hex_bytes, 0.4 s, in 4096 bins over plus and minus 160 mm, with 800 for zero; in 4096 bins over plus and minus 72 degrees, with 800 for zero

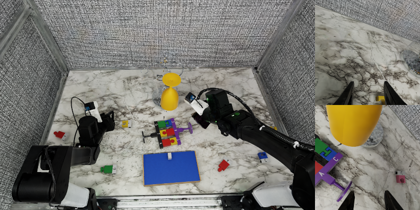R 169 704 449, -32 72 62, 64 -32 70, 43. L -230 753 464, 14 37 92, 93 -37 1, 43. Camera 844, 0 82 57, 100 0 0

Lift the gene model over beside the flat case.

A4352383E9487314F48BA8067ED80080C7FB7F78C4
